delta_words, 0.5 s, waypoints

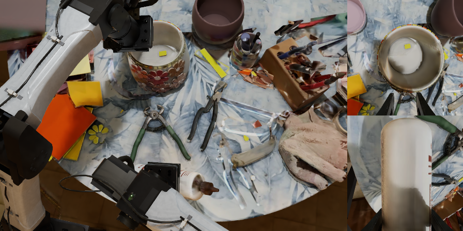R -7 760 110, 23 91 33, 2 -35 94, 57. L -77 683 413, 20 94 28, 98 -19 -7, 32. Camera 870, 0 94 33, 100 0 0

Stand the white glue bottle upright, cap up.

R left 7 up 17 away 10 tipaway 5 ccw 12 tipright 13 close 41 L left 58 up 31 near 30 tipaway 5 cw 3 tipleft 3 open 1
